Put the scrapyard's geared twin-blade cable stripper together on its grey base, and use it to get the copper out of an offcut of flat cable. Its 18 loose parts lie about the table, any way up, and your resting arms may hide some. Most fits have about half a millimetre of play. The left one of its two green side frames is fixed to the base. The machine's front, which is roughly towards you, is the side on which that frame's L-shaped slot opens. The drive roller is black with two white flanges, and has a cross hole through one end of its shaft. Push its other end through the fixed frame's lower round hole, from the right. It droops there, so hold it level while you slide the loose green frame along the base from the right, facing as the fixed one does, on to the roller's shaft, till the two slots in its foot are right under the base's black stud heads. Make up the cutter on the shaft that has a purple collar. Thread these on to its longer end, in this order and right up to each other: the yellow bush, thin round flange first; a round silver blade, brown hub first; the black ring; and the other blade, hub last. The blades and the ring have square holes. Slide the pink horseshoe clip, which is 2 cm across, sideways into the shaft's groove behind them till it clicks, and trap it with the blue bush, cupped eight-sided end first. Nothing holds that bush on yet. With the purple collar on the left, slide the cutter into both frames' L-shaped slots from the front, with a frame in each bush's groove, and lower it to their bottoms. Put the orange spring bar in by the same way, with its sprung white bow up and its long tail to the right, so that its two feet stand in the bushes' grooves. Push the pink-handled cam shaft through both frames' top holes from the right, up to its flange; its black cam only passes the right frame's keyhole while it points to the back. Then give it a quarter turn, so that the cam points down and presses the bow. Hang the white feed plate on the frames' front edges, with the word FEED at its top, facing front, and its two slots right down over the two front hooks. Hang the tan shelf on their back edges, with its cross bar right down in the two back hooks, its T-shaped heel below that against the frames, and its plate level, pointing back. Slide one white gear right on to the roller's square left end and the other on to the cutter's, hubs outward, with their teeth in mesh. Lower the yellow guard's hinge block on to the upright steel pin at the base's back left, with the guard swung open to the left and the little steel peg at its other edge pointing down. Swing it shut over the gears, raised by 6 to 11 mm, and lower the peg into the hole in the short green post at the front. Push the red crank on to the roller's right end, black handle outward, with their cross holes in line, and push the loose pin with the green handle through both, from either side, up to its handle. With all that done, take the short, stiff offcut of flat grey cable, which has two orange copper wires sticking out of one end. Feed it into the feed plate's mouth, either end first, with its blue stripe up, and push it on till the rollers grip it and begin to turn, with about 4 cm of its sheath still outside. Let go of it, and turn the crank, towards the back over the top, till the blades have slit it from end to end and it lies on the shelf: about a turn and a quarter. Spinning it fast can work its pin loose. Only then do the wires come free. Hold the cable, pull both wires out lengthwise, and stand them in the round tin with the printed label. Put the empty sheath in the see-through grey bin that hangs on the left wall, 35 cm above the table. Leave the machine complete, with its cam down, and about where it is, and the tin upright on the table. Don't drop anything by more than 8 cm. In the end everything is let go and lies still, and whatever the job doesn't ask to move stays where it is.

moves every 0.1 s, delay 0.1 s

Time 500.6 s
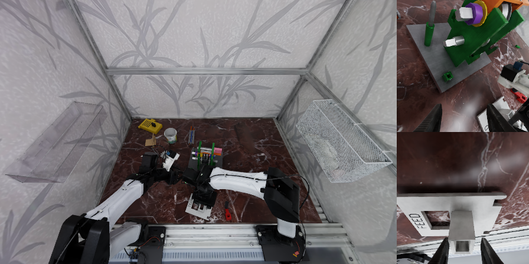C551 R510692285492597475594499467039 L485676322574557536564454439054

R497512499
R498511498
R498511497
R498511497
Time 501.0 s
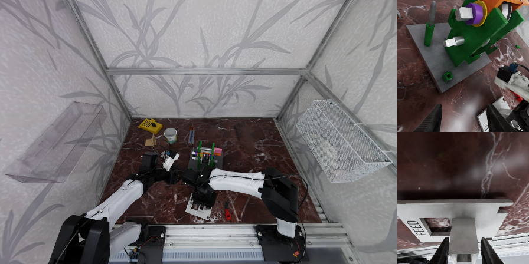C551 R510695285492597476594500467039 L485676322574557536564454439054

R497511497
R498508497
R498505498
R499503498
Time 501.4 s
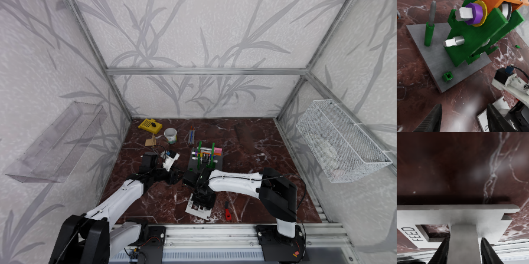C551 R510697285492597476594500467039 L485676322574557536564454439054

R499503498
R499503498
R499503498
R500503498
R500503498
R500503498
R500503498
R500503498
R500502498
hold
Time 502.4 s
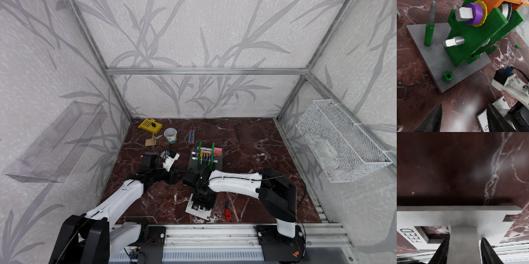C551 R510697284492597476595500467039 L485676322574557536564454439054

hold
hold
R500500500500500500476
R500500500500500500476
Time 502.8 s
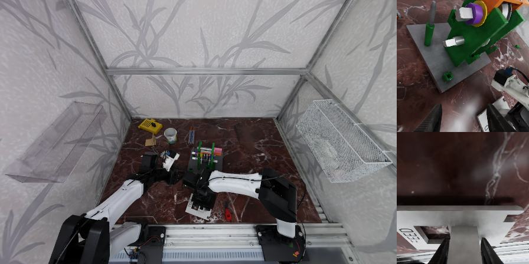C551 R509697284491597476595500467027 L485676322574557536564454439054

R500500500500500499487
R500500500500500499491
R500500500500500500491
R500500500500500500491
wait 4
R500491500
R500481500
R500473500
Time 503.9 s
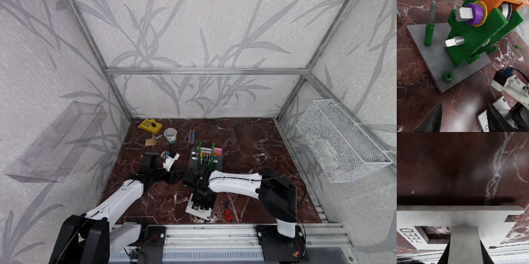C551 R510697284492597476595499467025 L485676322574557536564454439054

R499466500
R498471500
R499476500
R499480499
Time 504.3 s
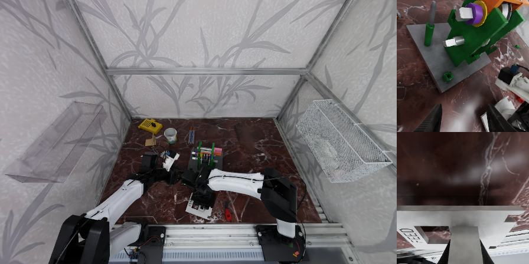C551 R510693284495597475595497468025 L485676322574557536564454439054

R498482500
R496482501501500503490
R495482501501500504490
R495482502501500504490
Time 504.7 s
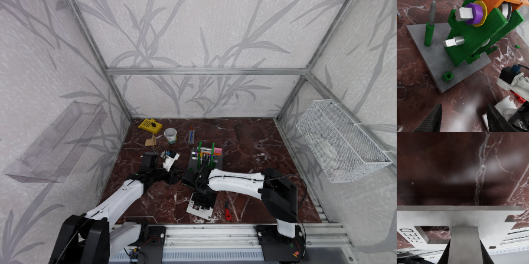C551 R511693284495597475595496468025 L485676322574557536564454439054

R495483502501500504490
R495483501501500504490
R495483502501500504490
R495483502501500504490
R495483502501500504490
R495483502501500504490
R493477503502500505490 L490493510502498505500
R492473503503500505490 L480486519504497510500
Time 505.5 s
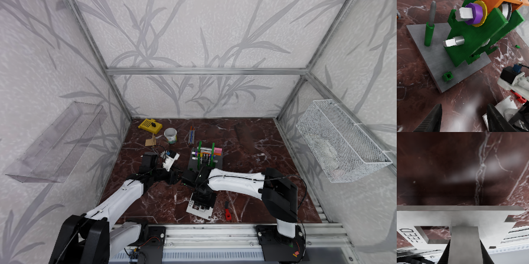C551 R509690284493597475595498468025 L484675323573557536565454440054

R479478510510501510490 L465474528507497517500
R467487517516503513490 L454467532509498523500
R454490525523505518490 L446466522507499528500
R443488532527508523490 L442471511503501530500
